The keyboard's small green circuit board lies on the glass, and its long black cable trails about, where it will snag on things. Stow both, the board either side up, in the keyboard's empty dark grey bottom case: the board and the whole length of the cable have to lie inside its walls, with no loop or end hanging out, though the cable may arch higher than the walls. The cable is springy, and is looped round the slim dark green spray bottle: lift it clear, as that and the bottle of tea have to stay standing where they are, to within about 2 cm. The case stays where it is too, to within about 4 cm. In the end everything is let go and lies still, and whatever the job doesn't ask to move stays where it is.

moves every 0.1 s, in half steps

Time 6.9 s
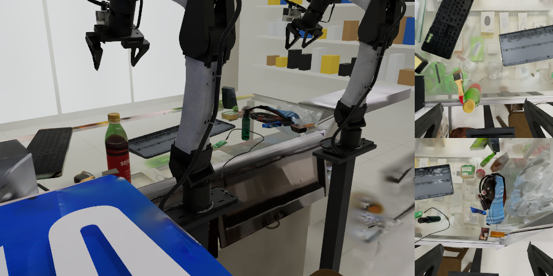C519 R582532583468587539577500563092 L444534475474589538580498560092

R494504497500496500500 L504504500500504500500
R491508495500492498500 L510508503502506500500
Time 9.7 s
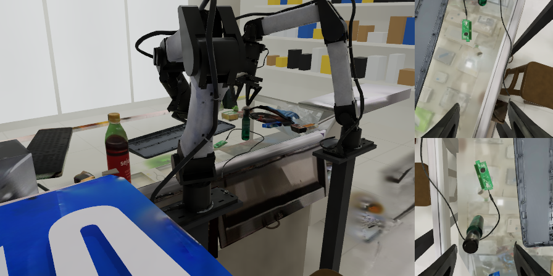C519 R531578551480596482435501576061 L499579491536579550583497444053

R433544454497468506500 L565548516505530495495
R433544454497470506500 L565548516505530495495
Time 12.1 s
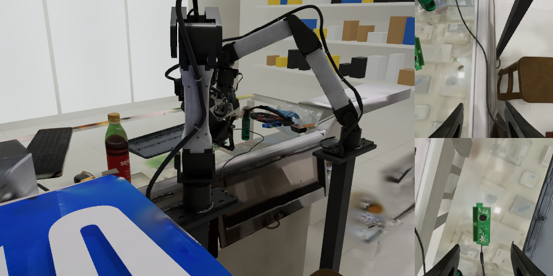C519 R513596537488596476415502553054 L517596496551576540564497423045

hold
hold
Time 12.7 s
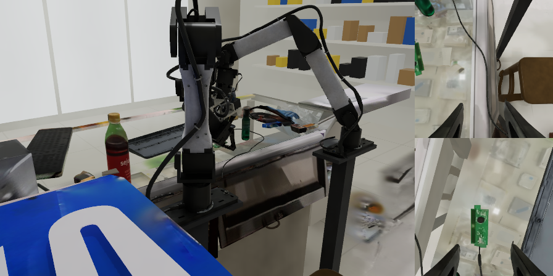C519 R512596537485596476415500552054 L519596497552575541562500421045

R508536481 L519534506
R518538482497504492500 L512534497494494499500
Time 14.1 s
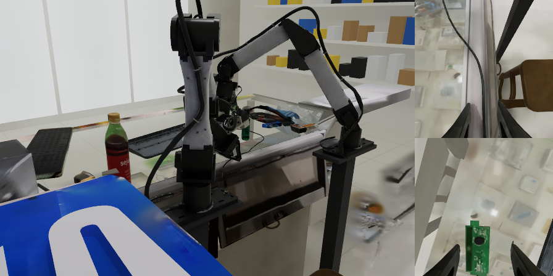C519 R511606534484596476414499552054 L524606500554574540561499421028

R520516498499504492500 L490512497496494504500
R520516498499504492500 L490510497496494504500
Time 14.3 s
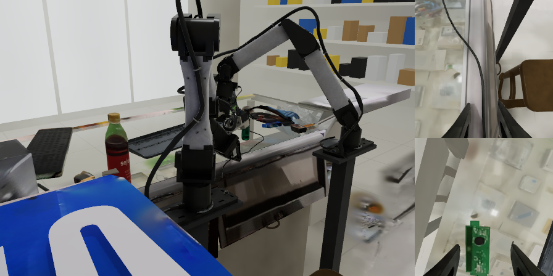C519 R511606534484596476414499552054 L524606499554574540562498421028

R520516498499504492500 L490510497496494504500
R516512498499504494500 L490508497496494504500
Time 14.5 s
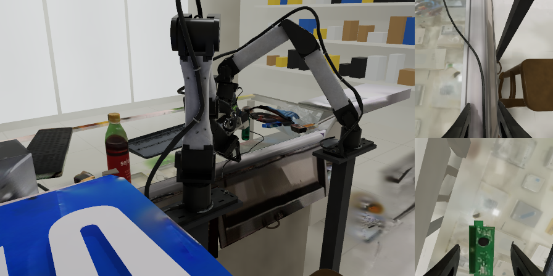C519 R512607534486596475415501552054 L524607499553575540562499422028

R510508499498504496500 L492506499498496502500
R504504500 L494504499
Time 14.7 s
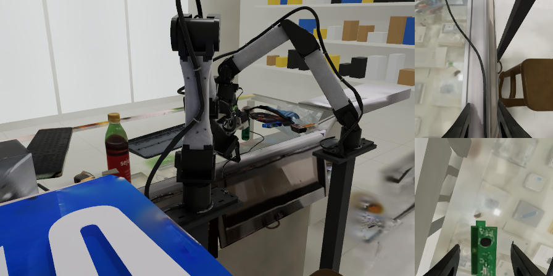C519 R513608534486596475415502553054 L524607499552575541563498422028

R506504501 L496502498
R504504500 L498502498
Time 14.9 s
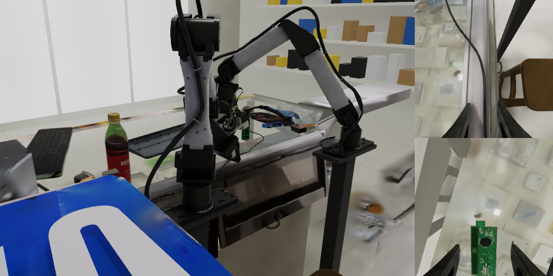C519 R513608534486596475415502553054 L524607499552575541563498422028

R506504501
R506504501 L498502498
R506504501
R506504501
R506504501
R506504501
R506504501
R506504501
R504504500
R506504501
R506504501500500498495 L498502498498498502495
R504504500500500498495 L498502498498500502495
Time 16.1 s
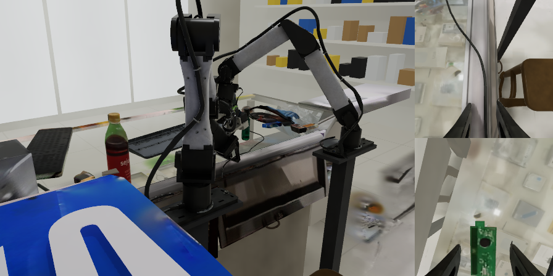C519 R513608534486596475415501553051 L523607499552575541563499422025

R506504501500500498494 L498502498498500500494
R504504500500500498494 L500502498498500500494
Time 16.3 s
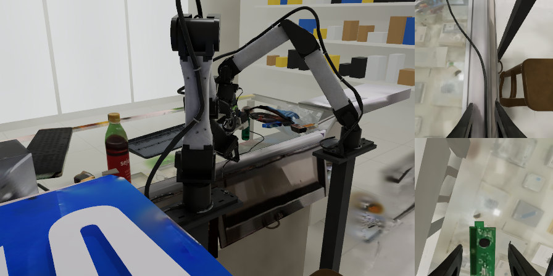C519 R512608534486596475415501553047 L523607500552575541563499422021

R506504501500500498494 L500502498498500500494
R506504501500500498494 L500502498498500500494
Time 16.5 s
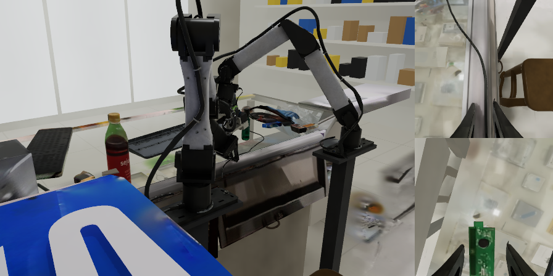C519 R512608534485596475415501553043 L523607500552575541563499422017

R506504501500500498494 L500500498500500500494
R506504501500500496494 L502502498498500500494
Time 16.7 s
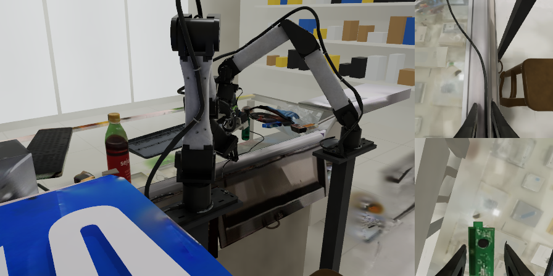C519 R512608534485596475415501553039 L523607500551575541563499422013

R506504501500500496494 L500502498498500500495
R506504501500500498494 L500500500500500500495
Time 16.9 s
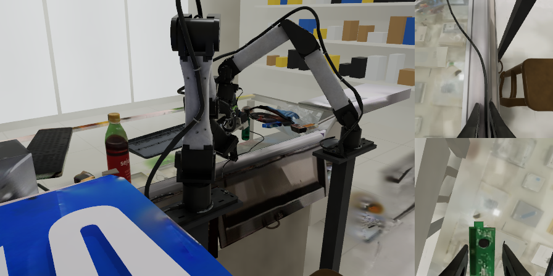C519 R512608534485596475415501553034 L523607500551575541563499423008

R504502500500500498494 L500500500500500500495
R504502500500500498494 L500500500500500500495
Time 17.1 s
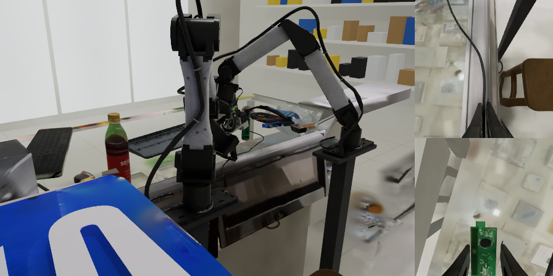C519 R512608534485596475415501553030 L523607499551575541563499423003

R504502500500500498494
R504504500500500498494
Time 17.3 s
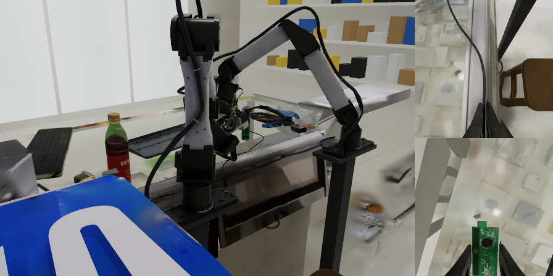C519 R512608534486596475415501553028 L523607499551575541563499423003

R504502502500500498494
R504502502500500498495
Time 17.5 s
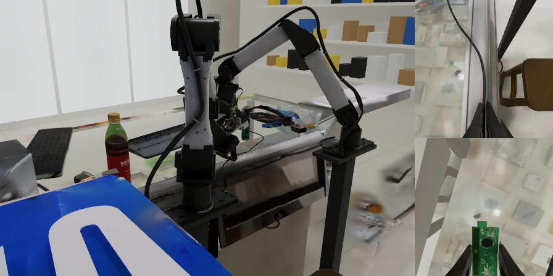C519 R512608534486596475415501553027 L523607499551575541563499423003

R502494502500500498495 L502494500500500500507
R502486504500500498507 L502488500
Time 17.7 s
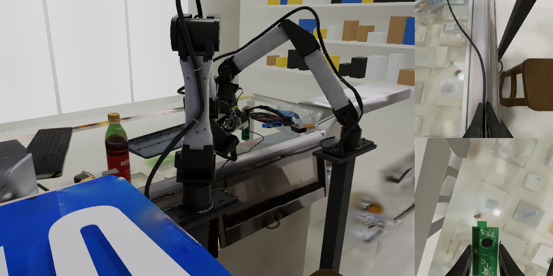C519 R513608533487596475415502553027 L523607499551576541563499423003

R499466506504500500500 L502466502
R493446507507500505500 L501444506504500500500
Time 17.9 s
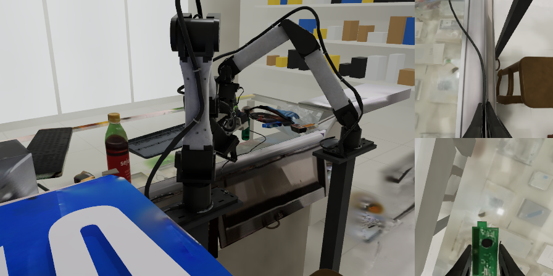C519 R516608533491596474416506553027 L523607496551578537563495423003

R486408513515500512500 L502402520516500500500
R478372516522502519500 L506362539528500499500
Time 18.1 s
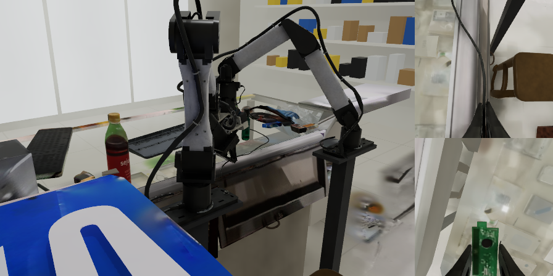C519 R519606533496597475416510553027 L523603494550579534564492424003

R460330517529500530500 L508324553540502499500
R452352516524500533500 L508360549536502498500
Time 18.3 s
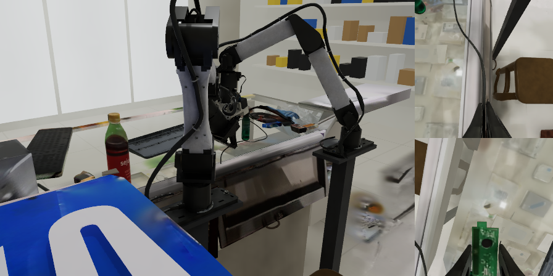C519 R519599533495598479416508553027 L523595495550578538564496424003

R456350515524500533500 L509360541534504498500
R470352513525502525500 L509356527528504499500
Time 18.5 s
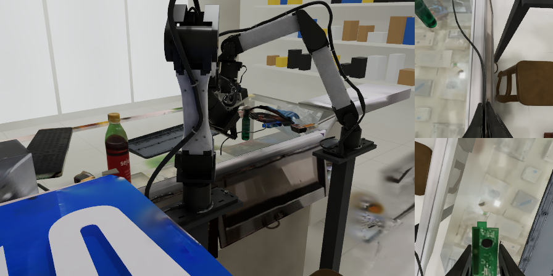C519 R517590534491598483415501553027 L523588497550576541564499423003

R468336512529502528500 L508324531534504500500
R462360512525502531500 L510354535536504498500
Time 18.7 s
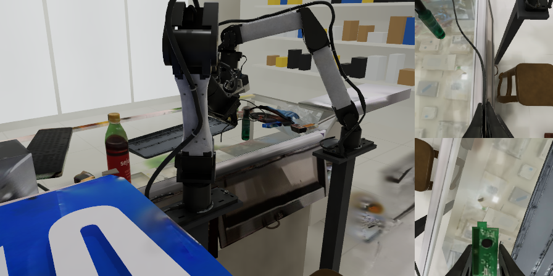C519 R516580534490599490415497553027 L523576498550575544564502423003

R468366512523502531500 L509368529532504498500
R479372512519502524500 L508380517524504499500
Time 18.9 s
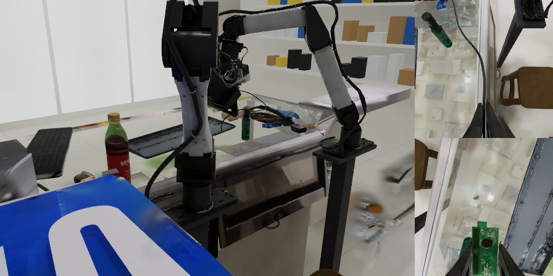C519 R515575534488599493415493553027 L523572499550574546564504424003

R477376509515502524500 L508374519526504499500
R473388509511500523500 L508376521526504499500
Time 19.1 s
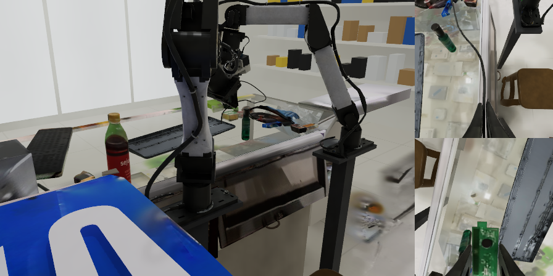C519 R515567535485599496416490553027 L523565499550573546564505424003

R479420508508500519500 L508402515522504499500
R477444505506500515500 L508418515522504499500
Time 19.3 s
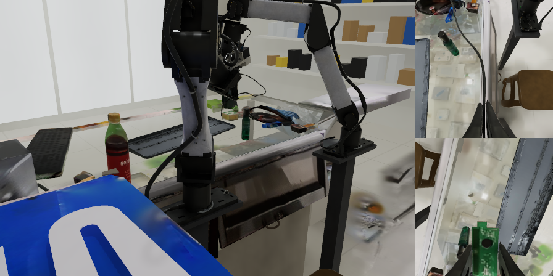C519 R515560535483598497416487553027 L523560500550572548564506424003

R481464504507500513500 L507438513518504500500
R481470504507500513500 L507444511518504500500
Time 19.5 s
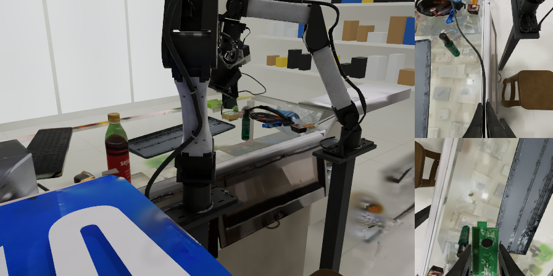C519 R515560535483599497416487553027 L523559500550572548564506424003

R483470504505500513500 L509448511518504500500
R486470502505500513500 L509452511518504500500
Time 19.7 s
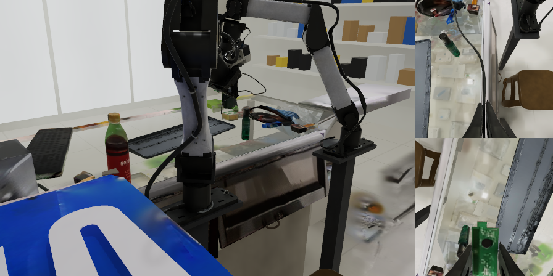C519 R515560535483599498416487553027 L523558500550572548564506424003

R486470502505500513500 L507450511518504498500
R486470502505500513500 L507450511518504498500
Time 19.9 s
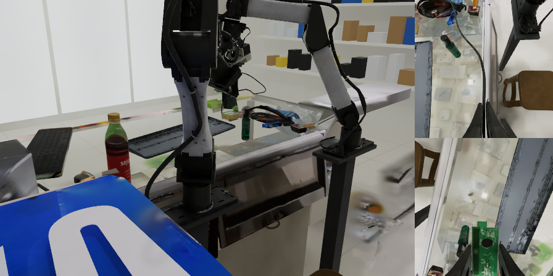C519 R514560535482598498416486553027 L523557500550572549564508424003

R486472502505500511500 L507458509516504498500
R490478503503500508500 L505468505512504499500
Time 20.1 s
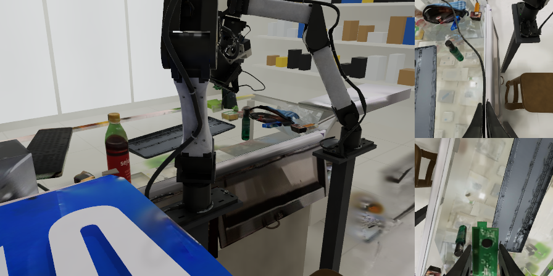C519 R513557535479598499416483552027 L523554501550570551564510424003

R496488502 L506482503508504499500
L504492502
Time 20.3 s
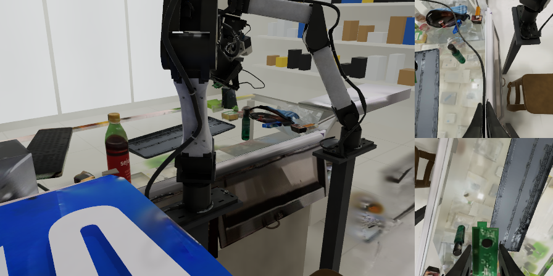C519 R513557535479598499417482552027 L523553501550569553564512424003

L502498500
hold
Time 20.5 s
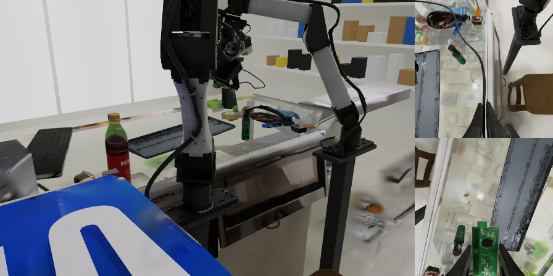C519 R513557535479598500417482552027 L523553501550568553563512423003

hold
hold
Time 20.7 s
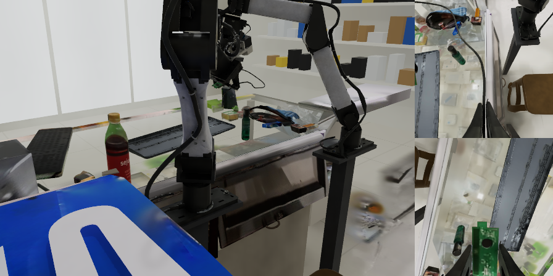C519 R513557536478598500417482552027 L524552501551568553563512423003

hold
hold
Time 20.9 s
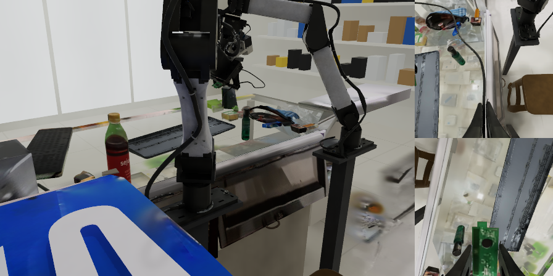C519 R513557536478598500417482552027 L524552501551568552563512423003

hold
hold
R495500505500500502500 L489504507502498502500
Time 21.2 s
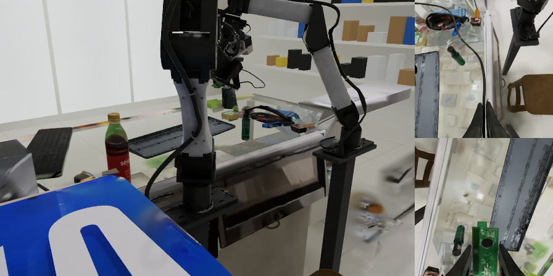C519 R512557536478598500417481552027 L524552501551568553562512423003

R489502511502500504500 L480506514504500504500
R473506527503500508500 L459510527509502509500
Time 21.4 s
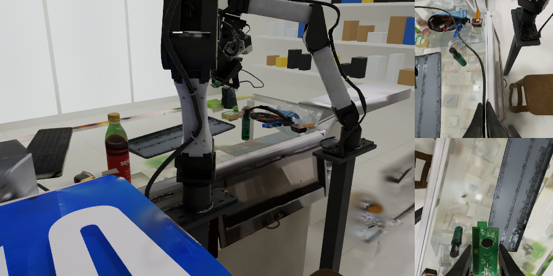C519 R511556536475597500417479552027 L523552502551567554562515423003

R463512540505500511500 L437516543513502512500
R470516537505498507500 L445520538509504511500
